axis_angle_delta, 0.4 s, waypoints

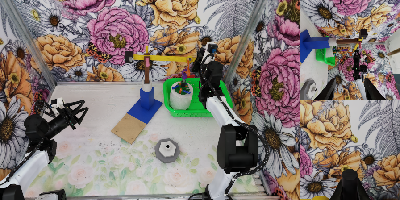R 557 -299 378, 99 0 14, 2 -100 -9, 19. L 333 217 279, 71 -70 7, -7 3 100, 47. Camera -145 -50 876, 65 -1 -76, -2 -100 0

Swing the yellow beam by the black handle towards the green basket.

right position: -0.9 0.4 -1.5; rotation: 0.97 -0.20 0.14 4.5; gripper: 0.0
left position: 0.0 0.0 0.0; rotation: -0.29 -0.95 0.10 0.1; gripper: 4.8
